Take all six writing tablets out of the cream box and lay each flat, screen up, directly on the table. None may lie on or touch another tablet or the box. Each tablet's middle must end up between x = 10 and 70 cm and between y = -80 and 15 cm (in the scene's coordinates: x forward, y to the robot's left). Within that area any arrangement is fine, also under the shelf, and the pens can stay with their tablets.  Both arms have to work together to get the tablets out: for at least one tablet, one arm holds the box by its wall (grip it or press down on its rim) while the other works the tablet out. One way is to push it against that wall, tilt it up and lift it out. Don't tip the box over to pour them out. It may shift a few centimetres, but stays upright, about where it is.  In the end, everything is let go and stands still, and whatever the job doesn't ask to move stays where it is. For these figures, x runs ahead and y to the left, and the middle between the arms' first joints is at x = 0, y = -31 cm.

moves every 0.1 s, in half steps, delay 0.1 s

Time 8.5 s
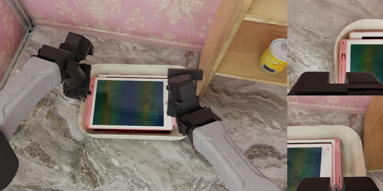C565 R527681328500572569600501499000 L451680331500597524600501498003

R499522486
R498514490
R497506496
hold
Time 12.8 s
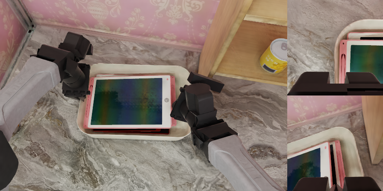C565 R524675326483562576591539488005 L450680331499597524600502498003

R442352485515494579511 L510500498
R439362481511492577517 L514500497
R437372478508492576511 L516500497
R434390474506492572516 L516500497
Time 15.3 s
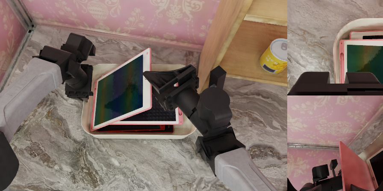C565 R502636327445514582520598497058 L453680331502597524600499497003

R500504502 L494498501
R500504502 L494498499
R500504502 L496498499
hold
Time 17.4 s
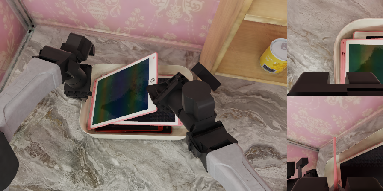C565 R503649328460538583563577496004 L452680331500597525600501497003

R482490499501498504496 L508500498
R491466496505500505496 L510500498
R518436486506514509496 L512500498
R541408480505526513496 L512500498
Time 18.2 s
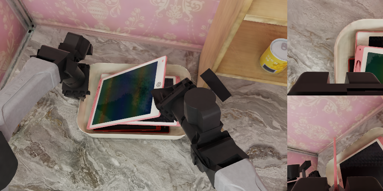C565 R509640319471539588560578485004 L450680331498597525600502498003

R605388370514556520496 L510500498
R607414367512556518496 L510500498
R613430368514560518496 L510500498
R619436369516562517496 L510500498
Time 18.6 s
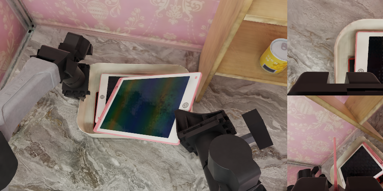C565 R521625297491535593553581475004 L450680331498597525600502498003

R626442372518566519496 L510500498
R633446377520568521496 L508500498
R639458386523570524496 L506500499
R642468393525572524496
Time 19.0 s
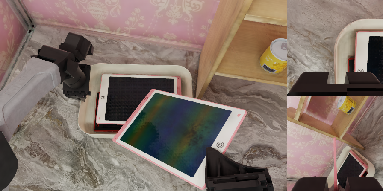C565 R535618275514532594544583465004 L451680331500597524600501497003

R642490412522570520496
R639504429522568518496
R639524459517566513496
R637540480514562510496
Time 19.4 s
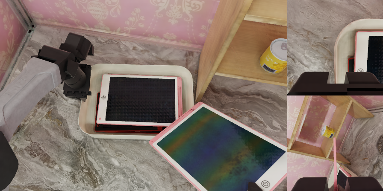C565 R554619260539530587532584456004 L451680331500597524600501497003

R624540501516556509496
R613540507513550506496
R574526502509532502496
R541520492502516500496
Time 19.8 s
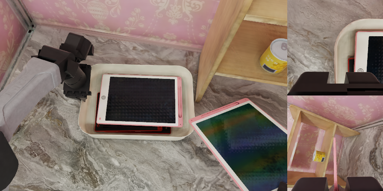C565 R571625262561527574516588455004 L451680331500597524600501497003

R519512490504506501496
R517506491507506503496
R519506490507506503496
R518504488507506503495
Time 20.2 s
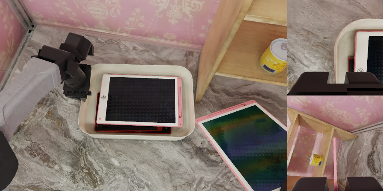C565 R573626262563527573516587454004 L451680331500597524600501497003

R515502491505506503496
R509500494
R506500499
R504500499
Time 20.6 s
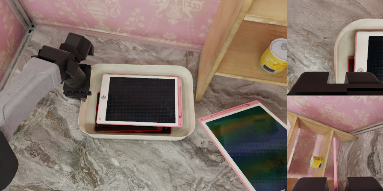C565 R574627261564526572514588455004 L451680331500597524600501497003

hold
hold
hold
hold
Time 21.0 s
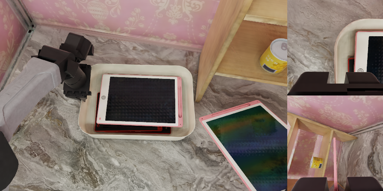C565 R574627261564527572513589455004 L451680331500597524600501497003

hold
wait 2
R510514520498500498496
R518526543497498496496
R536542570497504496496
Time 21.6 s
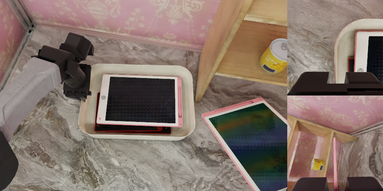C565 R576626262566526571511590457004 L451680331500597524600501497003

R542560590493506495496
R549572598491510496496
R551578598491512498496
R553574596496516499496
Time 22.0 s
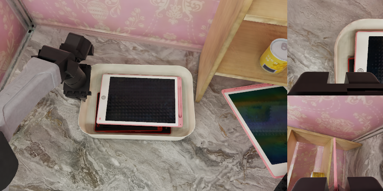C565 R586631275574521564506593463004 L451680331500597524600501497003

R553572594496518501496
R554576591496520501496
R556568591498522500496
R559546597504524499496
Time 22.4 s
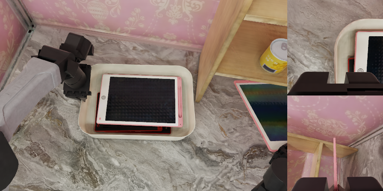C565 R598649291583523552500591459004 L451680331500597524600501497003

R560532602510524498496
R561534604510522498496
R558546603506520499496
R539548578504512499496
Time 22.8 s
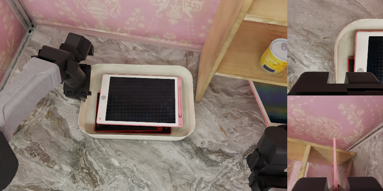C565 R608660306589523540496590458004 L451680331500597524600501497003

R523542557506506501496
R509516535
R503508526
R500528508488498500516
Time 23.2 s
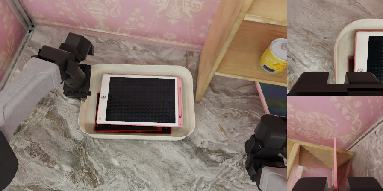C565 R612667312591523536493591460004 L451680331500597524600501497003

R497554496476498503516
R495584485464498505519
R494602479460498506500
R494602479462496505506
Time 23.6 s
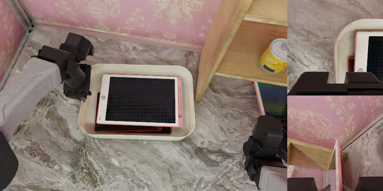C565 R612674309590528532491586450023 L451680331500597524600501497003

R492600479464496505500
R488564458473496505500
R486532436480496504500
R485484442488496502500
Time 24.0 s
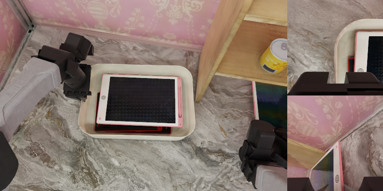C565 R611685303590534527489578438029 L451680331500597524600501497003

R487432466496496501500
R491430494504494501500
R490464502502494500500
R490502502494494501500
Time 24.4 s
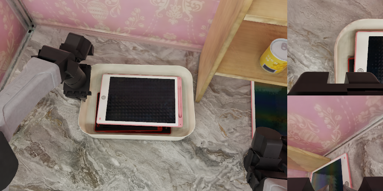C565 R611677297590534527489578438029 L451680331500597524600501497003

R490514500490494502500
R490516500490494502500
R490514500490494502500
R490512502492494502500
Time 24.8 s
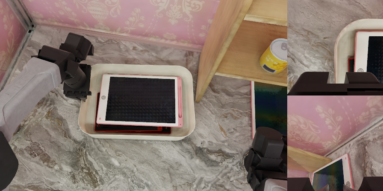C565 R611676297590534526489578438029 L451680331500597524600501497003

R492510502492494502500
R493510503494494501500
R494508503496496503500
R496506501
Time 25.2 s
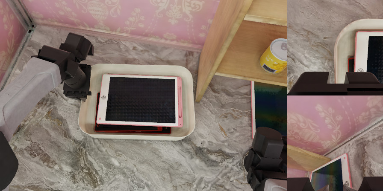C565 R610677297590535527489576436029 L451680331500597524600501497003

R498504500
hold
hold
hold
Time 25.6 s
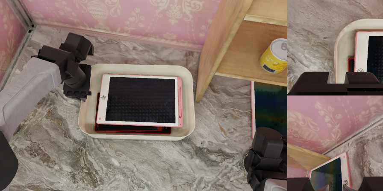C565 R610678297589536528489576436029 L451680331500597524600501497003

R485488507487488498500
R470476512477474498500
R444462527469458496500
R423442543468446492500
R408438550469442488500
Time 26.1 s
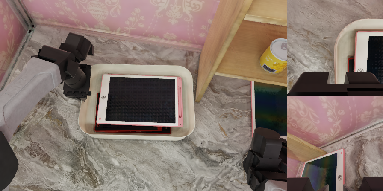C565 R605679296585541532498564423029 L451680331500597524600501497003

R402442551469442486500
R397446548468446484495
R393446547468448482495
R389442548472448479488
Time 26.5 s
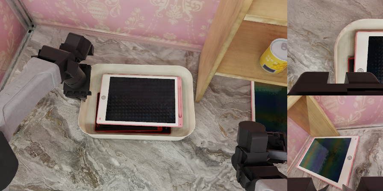C565 R589675301576545547526545415024 L451680331500597524600501497003

R387442546473448479491
R386450544470448479490
R384458543468450480495
R383466547468448480493
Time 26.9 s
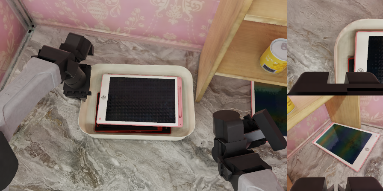C565 R573669306567548557550528418006 L451680331500597524600501497003

R380476545466446480500
R386482544462444481500
R389486546462444483500
R398492550462442485500
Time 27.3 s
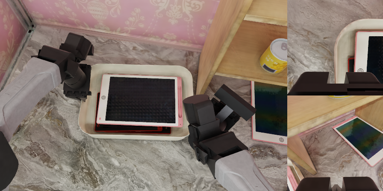C565 R553665312553556564576503435000 L451680331500597524600501497003

R404498551460440485500
R418510550458438484500
R427520553460436483500
R447536555460436483500
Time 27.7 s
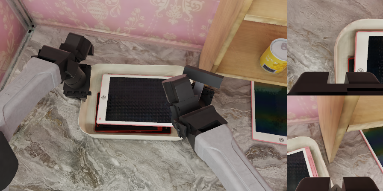C565 R540665320539567563591484461000 L451680331500597524600501497003

R462548554462438483500
R487564547468450482500
R504572542474462483500
R514572528486480489500
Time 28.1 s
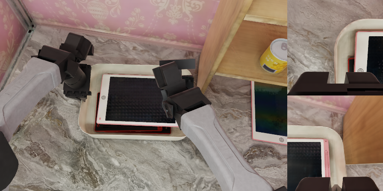C565 R533673326528577558595471493000 L451680331500597524600501497003

R514568520495494495500
R507550513
R504548499
R506542497495502497500
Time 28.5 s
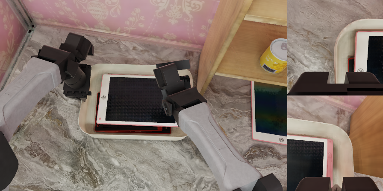C565 R534680330526577558595469498000 L451680331500597524600501497003

R506536497
R506532497
R506530497
R506528497
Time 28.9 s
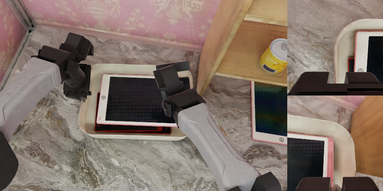C565 R534682330526577558595469499000 L451680331500597524600501497003

R506528499
R506524497
R506516497
R504506499
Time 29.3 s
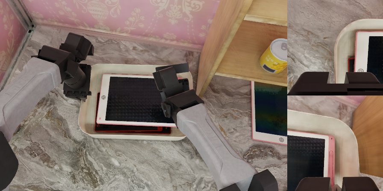C565 R534685329527578557595468499000 L451680331500597524600501497003

R504506497
R504506497
R504506497
R504506497
R504506497
R504506497
R502506498
R502506498
R502504498
R500518492494498503500
R497530484491498504500
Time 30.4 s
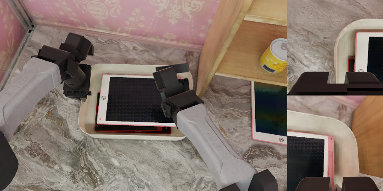C565 R534685330527577557595468498000 L451680331500597524600501497003

R487528486492498512500
R478522490496498519500
R466516494501496528500
R456510494505496536500
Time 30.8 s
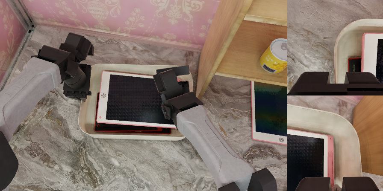C565 R534688329527578557595469497000 L451680331500597524600501497003

R446498492506494544500
R434492494509494549500
R426484496512492551500
R422476497516490550500
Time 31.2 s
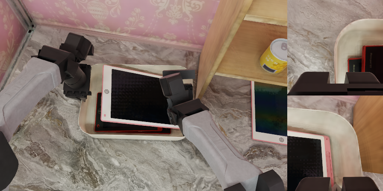C565 R534689329520577561598480493000 L451680331500597524600501497003

R426478494510488541500
R435480490502486532500
R443480491499486525500
R447480490500486522500
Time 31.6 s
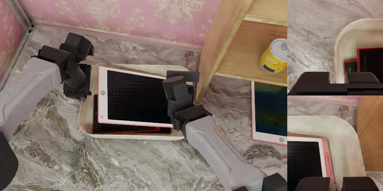C565 R531689330513574566599491491000 L451680331500597524600501497003

R447478490500486520500
R447478490500486520500
R447478490500486520500
R451480491499486518500
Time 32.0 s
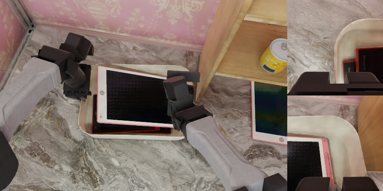C565 R530689330511575566599493491000 L451680331500597524600501497003

R456480492499488515500
R460480493500488512500
R469480496502492508500
R479484498503494506500
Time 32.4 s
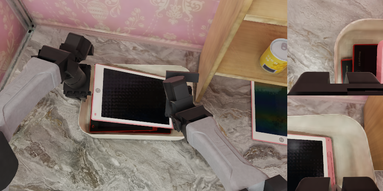C565 R526689329504576565600499495000 L451680331500597524600501497003

R494490501
R498490502
R499490504
R499490504
R499490504
R499490504
R499492504
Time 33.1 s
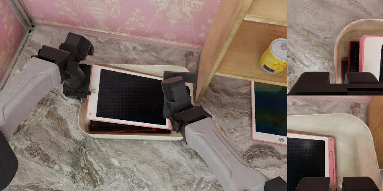C565 R525688328502576565600500496000 L451680331500597524600501497003

R499492504
R499492504
R499492504
R499492504
R486474501505500505500
R473458497508500511500
R469446496512500522500
R463434499515500534500
R458412504520502551500
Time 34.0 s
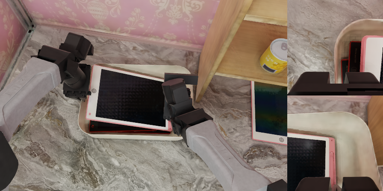C565 R525688327501576565600501496000 L451680331500597524600501497003

R480406504520510553500
R507422503516518552514
R519438503512522551506
R530450507506524552510
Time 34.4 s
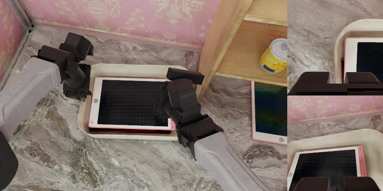C565 R511669326473559576593537505005 L451680331500597524600501497003

R532454508500524553500
R527454511496522554514
R523452512492520552507
R517454515492520552514
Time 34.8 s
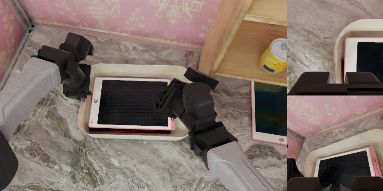C565 R509661325461548579580560503016 L451680331500597524600501497003

R516454517492522554508
R512460520490522555514
R510466520488522555508
R505470526488522555514
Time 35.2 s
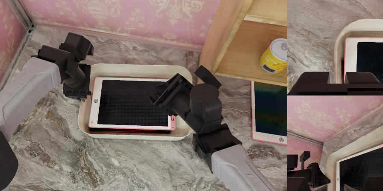C565 R503650325448533579556583502037 L451680331500597524600501497003

R499476527486522556508
R489484527487520551514
R477502527487516549508
R505508527485514529500
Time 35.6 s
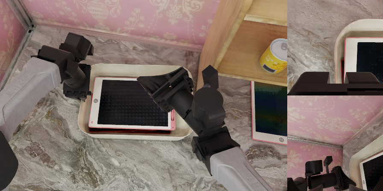C565 R498637326442513581528596505056 L451680331500597524600501497003

R545516534481516508500
R559528542483520497500
R559514544493522497500
R551502543498522498500
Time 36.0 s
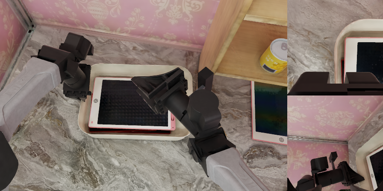C565 R495638324439513578520598499058 L451680331500597524600501497003

R544502540498520498500
R544502540500520498500
R544502540500520498500
R540500539500520498500
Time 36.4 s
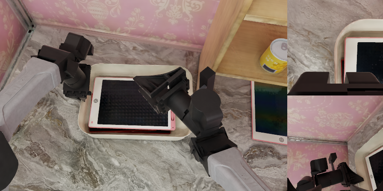C565 R497638325440514579520598498058 L451680331500597524600501497003

R528500529500516498500
R514498520502510500500
R507502513
R502504508
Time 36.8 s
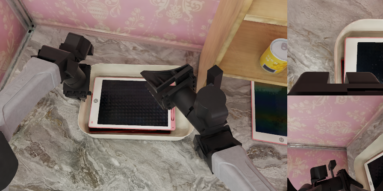C565 R501637328445514583521598497058 L451680331500597524600501497003

R501506506
R498510502
R498512502
R498512502
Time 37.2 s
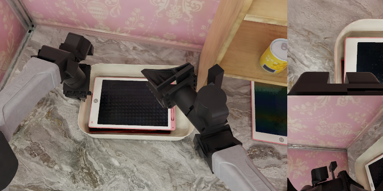C565 R501636329446513583520598497058 L451680331500597524600501497003

R498510500
R500506500
hold
hold
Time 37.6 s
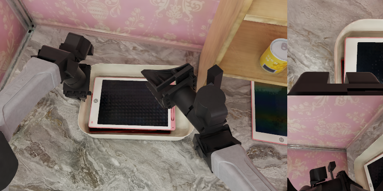C565 R501637329446514583521598497058 L451680331500597524600501497003

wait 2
R506494497501498484500
R511486496504496467500
R523494494506494448500
R531492492514492434500
R532502488515492430487
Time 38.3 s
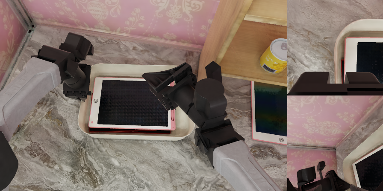C565 R503644329448530580537592489058 L451680331500597524600501497003

R530506488515492428487
R526512489513492428468
R525518491510492427471
R517530493506490427467
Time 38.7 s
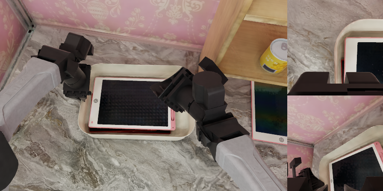C565 R509652327459550577567573489022 L451680331500597524600501497003

R515546493502488426489
R524562497498488425500
R536576499494488424500
R551572502492488424500
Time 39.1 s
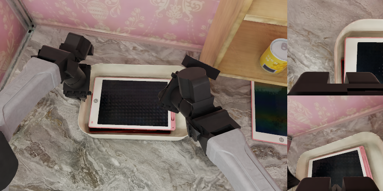C565 R512659326474563573589546492000 L451680331500597524600501497003

R562560506490488425500
R573552510490488427500
R578548516491488431500
R574552512489490443500
